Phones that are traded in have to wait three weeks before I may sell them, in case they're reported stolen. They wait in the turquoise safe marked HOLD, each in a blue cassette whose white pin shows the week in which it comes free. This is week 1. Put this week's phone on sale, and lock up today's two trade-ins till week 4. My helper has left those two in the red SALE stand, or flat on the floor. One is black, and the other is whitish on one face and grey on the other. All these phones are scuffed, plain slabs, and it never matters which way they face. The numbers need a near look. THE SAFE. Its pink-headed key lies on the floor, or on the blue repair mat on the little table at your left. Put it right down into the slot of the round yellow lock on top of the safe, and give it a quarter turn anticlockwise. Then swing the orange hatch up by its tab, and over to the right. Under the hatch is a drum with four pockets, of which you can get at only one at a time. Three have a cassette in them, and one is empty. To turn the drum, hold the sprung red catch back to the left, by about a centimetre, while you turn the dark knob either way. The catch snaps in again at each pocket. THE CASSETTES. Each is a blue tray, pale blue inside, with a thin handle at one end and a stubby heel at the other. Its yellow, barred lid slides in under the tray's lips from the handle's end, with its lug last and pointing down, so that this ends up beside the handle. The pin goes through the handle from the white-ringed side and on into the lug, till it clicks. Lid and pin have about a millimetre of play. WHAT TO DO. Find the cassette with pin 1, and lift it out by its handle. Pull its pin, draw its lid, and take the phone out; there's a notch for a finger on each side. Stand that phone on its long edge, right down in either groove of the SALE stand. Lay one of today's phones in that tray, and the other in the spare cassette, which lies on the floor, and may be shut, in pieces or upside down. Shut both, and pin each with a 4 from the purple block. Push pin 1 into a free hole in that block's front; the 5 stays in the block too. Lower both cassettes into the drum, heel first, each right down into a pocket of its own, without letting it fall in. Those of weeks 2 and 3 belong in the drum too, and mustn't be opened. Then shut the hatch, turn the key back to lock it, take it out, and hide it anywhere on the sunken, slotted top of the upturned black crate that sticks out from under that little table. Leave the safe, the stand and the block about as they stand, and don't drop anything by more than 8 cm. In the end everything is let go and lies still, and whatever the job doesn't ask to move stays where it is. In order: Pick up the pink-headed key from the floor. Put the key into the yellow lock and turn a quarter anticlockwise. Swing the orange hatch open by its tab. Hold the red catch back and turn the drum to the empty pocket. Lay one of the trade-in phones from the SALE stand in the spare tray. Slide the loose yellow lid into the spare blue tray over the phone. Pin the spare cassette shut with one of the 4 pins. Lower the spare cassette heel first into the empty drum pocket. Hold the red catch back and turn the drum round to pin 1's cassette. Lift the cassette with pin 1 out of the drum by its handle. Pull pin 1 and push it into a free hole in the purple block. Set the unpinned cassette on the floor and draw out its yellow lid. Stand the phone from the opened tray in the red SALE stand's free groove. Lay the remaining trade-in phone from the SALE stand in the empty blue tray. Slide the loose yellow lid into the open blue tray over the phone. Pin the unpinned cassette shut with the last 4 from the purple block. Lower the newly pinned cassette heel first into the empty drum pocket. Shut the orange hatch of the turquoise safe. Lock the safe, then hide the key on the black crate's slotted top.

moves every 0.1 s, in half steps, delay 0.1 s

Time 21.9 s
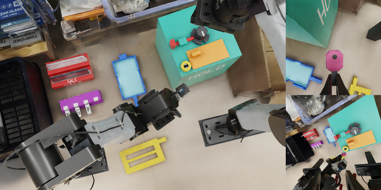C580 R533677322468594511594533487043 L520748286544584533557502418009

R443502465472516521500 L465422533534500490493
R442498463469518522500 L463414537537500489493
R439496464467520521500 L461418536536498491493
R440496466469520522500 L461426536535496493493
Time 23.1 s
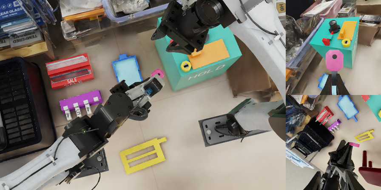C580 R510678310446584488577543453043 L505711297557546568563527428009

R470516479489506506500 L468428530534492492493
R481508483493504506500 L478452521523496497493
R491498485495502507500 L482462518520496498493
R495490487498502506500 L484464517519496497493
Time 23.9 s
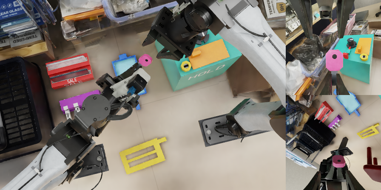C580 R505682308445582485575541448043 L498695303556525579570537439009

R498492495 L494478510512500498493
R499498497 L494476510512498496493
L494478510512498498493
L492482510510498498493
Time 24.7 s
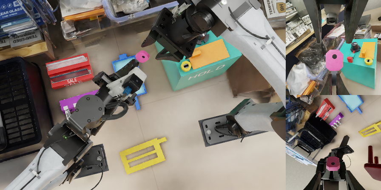C580 R505681307443581484574542448043 L497691304556519581571539442009

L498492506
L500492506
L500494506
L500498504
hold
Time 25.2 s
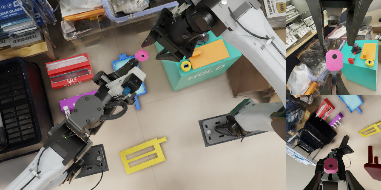C580 R505681307443581484575542448043 L496690305556517581572540443009

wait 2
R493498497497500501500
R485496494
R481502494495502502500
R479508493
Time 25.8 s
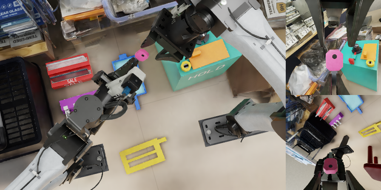C580 R504681306443580484575543449043 L496690305556517581572540443009

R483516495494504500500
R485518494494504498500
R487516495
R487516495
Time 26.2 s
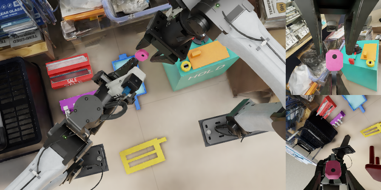C580 R501683306442580483574544449043 L496690305556517581572540443009

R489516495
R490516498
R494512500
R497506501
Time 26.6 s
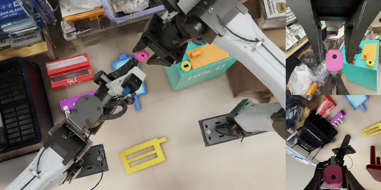C580 R500685305442579482574543449043 L496690305556517581572540443009

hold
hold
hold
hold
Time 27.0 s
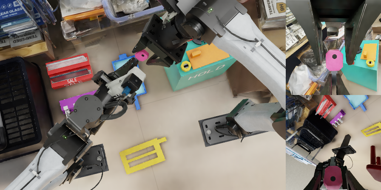C580 R499685305442579482574543448043 L496690305556517581572540443009

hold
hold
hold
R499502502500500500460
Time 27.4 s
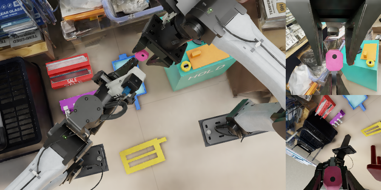C580 R499685305442580483574542447043 L496690305556517581572540443009

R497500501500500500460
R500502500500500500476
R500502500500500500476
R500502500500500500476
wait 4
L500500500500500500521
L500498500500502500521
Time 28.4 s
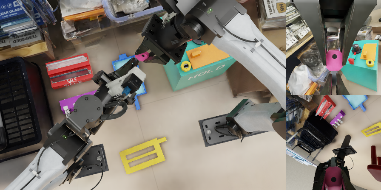C580 R499685305442580483574542447025 L496690305556517581571540442012

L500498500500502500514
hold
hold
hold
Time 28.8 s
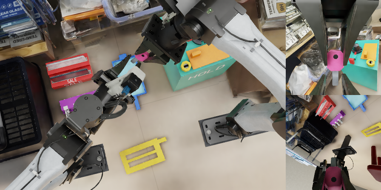C580 R499686305442580483574542447025 L496690305556517581571540443029

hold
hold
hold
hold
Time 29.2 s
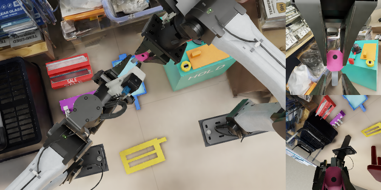C580 R499686305442580483574542447025 L496690305556517581571540442029

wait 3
R516510502509488493490 L497502492
R533522505519476486490 L491502485
R546532509527468481490 L488500478
R552538515532462481490 L484496472
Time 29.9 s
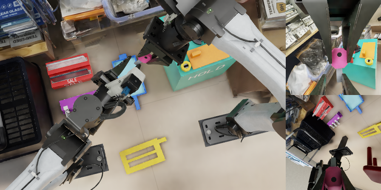C580 R502687304446583482578541453025 L496690304557518580571540441029

R557542519534460480490 L478502469500500500500
R559540520535458478490 L477508467496502500500
R560538518537458479490 L485532483488512497500
R562534517537458479490 L497552501481522494500
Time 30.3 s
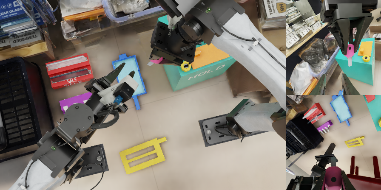C580 R509694305459590485589537474025 L492688299557517580571540441029

R564534518537458479490 L512578512472532495500
R565534521536458476490 L527600507464544494500
R565536521536460476490 L533610503460550492500
R565536521536460476490 L534606497460554492500
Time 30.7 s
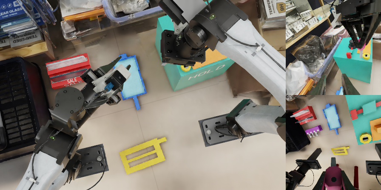C580 R518700306471595493596529498025 L490695305564523573566531432029

R562534524536460476490 L532602492461554490500
R559530525535460478490 L531590489465552490500
R545520523527470483490 L527552483480540490500
R535518519520476484490 L523530486487536490500
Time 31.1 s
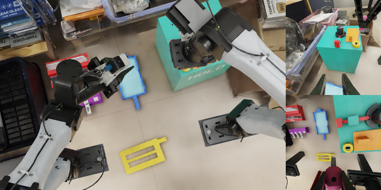C580 R526706308481598503596518520025 L493713309578535551551510415029

R527520518514482486490 L519520495491532490500
R526522515510484487490 L514524502490528492500
R523518512507486488490 L514522497492526492500
R517516511505490489490 L511510494498518495500
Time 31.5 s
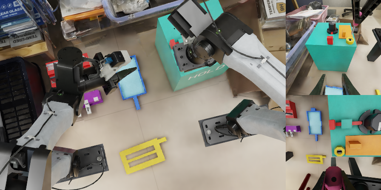C580 R530709309487599507595510530025 L495718310585536538540501408029

R511518511500494489490 L508502490500512496500
R508520512498498490490 L505500489502508496500
R504524510496498490490 L504502491
R505524509493498491490 L503502493
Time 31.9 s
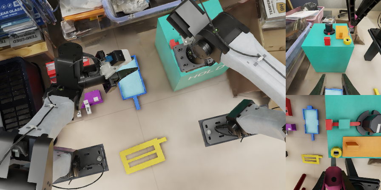C580 R531711309491599507594506533025 L496718310588535533535500406029

R506524507493498491490 L503502493
R506518507497498492490 L502502494
R506512507 L502504494
R505508509 L500504496
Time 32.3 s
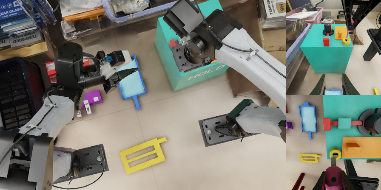C580 R531713309494600504594504533025 L496718309589534532534500406029

R503508508 L500504496
R504508506 L500506496
R505506504 L500506496
R505504504 L500506496
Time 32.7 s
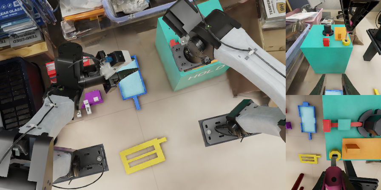C580 R531714310495600504594503534025 L496718309589533532534501406029

R503502503 L500506496
L500504496
L500504496
L499504497
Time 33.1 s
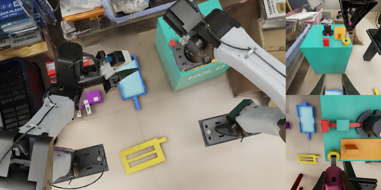C580 R531714310496600504594503534025 L496718309589533532534501406029

L499504497
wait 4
R499502497496500498490
R500504496494500498490
hold
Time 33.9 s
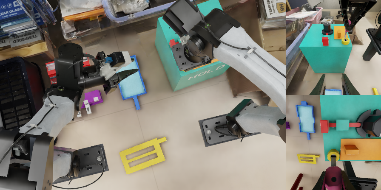C580 R532715310496600503594502534025 L496718309589534532534500406029

hold
R499496497
R499496497
R499496497
R498496499
R498496499
R497496501
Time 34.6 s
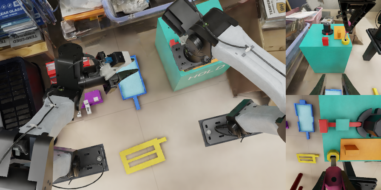C580 R532715310497600502594502534025 L496718309589534532534500406029

R497496501
R497496501
R497496501
R497496503
R497496503
R497496503
R497496501
hold
R498504499498500499490
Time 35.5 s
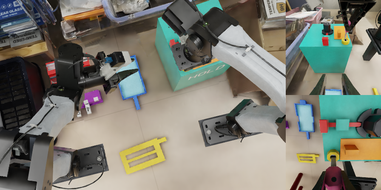C580 R532715310497600502594502534025 L496718309589534532534500406029

R500510500494500498490
R500514500493500495490
R500514500493500495490
R500514500493500495490
R500514500493500495490
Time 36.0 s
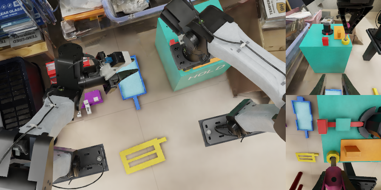C580 R532717310500600499594501534025 L496718309589534532534500406029

R500512500
R501510498
R503504499
hold
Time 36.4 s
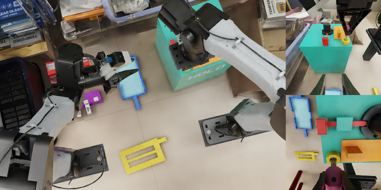C580 R532719310501600496594500534025 L496718309589534532534500406029

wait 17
R501508498
R500514500502500501490
R500510500
R500510500504500502490
R500512500
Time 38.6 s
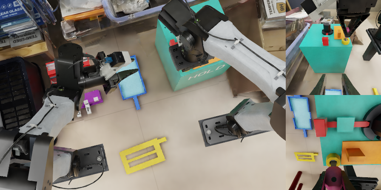C580 R532721310501600496594500534025 L496718309589534532534500406029

R500508500
hold
hold
R500504500502456501490
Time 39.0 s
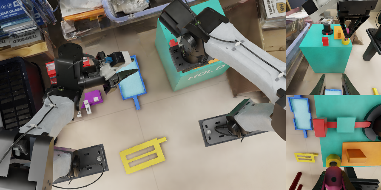C580 R532721310500600497594501534025 L496718309589534532534500406029

R500504500502412501490
R500504500501376503490
R500504500501358503490
R498504499501348503490
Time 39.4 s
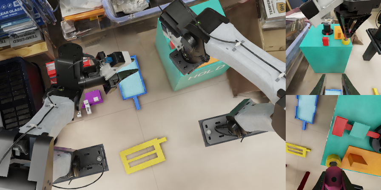C580 R532721310500600497575502566025 L496718309589534532534500406029

R500504500501344503490
R500504500501342503490
R500504500501340503490
R500504500501370503490
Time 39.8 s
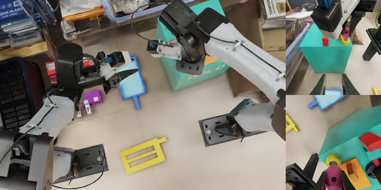C580 R532721310500600498510502599025 L496718309589534532534500406029

R501504498502400501490
R501504498500424500490
R501504498500436500490
R501504498500456500490
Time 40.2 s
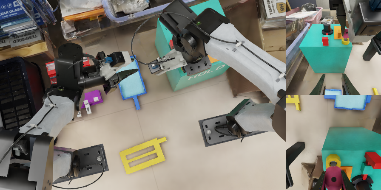C580 R532721310500600498462502592025 L496718309589534532534500406029

R501504498500472500490
R501504498498500499490
R501504498499522497490
R501504498499522497490
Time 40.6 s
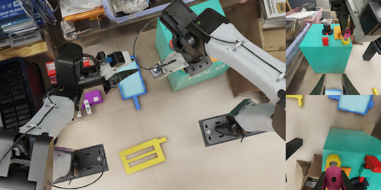C580 R532721310500600498455501589025 L496718309589534532534500406029

R501504498499516497490
R501504498499510497490
R501504498499506497490
R501504498
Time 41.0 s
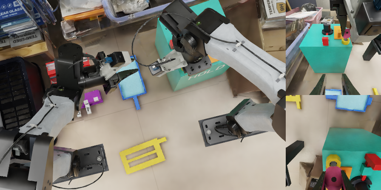C580 R532721310500600498461502592025 L496718309589534532534500406029

hold
hold
hold
R502504501
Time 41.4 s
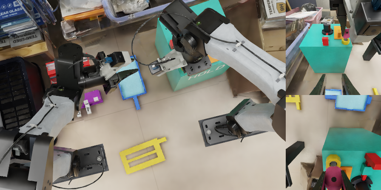C580 R532721310500600498463502593025 L496718309589534532534500406029

hold
R502504501500500500518
R500504500500500500518
R501502498500500500515
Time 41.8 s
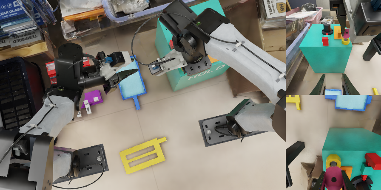C580 R532722310501600498463502593034 L496718309589534532534500406029

R494494504
R493492506
R494492504
R494492504
R496492505
R496492505
R495492502
R495492502
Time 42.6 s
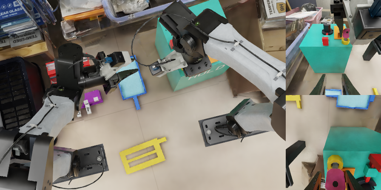C580 R533723310502600497464503593041 L496718309589534532534500406029

R497494503
R497496503
R497496503
R497496503
R497498503
R497498503
R497498501
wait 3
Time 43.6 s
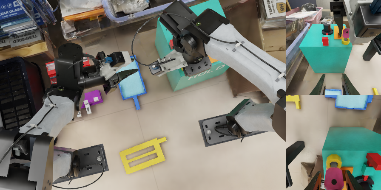C580 R532722310501600498464502593041 L496718309589534532534500406029

R500492500
R500482500
R501474498
R504472495
R510470502
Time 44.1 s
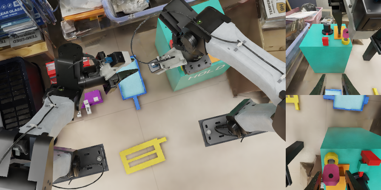C580 R532719311499600500464500593042 L496718309589534532534500406029

R513470510497500503500
R523484523497502507500
R529496529495502511500
R529504525494498510500
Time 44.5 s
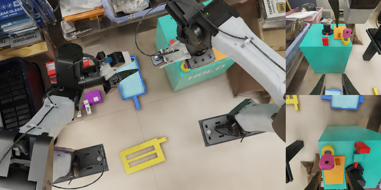C580 R534715314497600500467499594042 L496718309589534532534500406029

R521506517494496508500
R507514509497492507487
R501520503496494505487
R502528494495494502493
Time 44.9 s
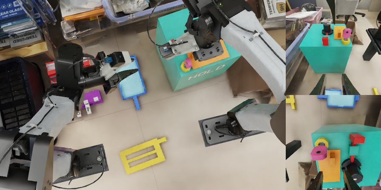C580 R537715318492600500468497595033 L496718309589534532534500406029

R505534489492496499500
R509540484488498497500
R510542480488498497500
R512540481488498497500
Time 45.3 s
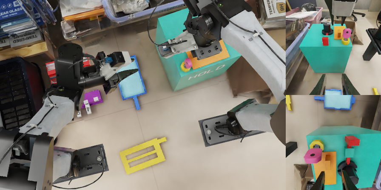C580 R536716320490599503467494594030 L496718309589534532534500406029

R513534479487498495500
R512528481487498495500
R510528480487498495500
R510528480489498495500
R510528480489498495500
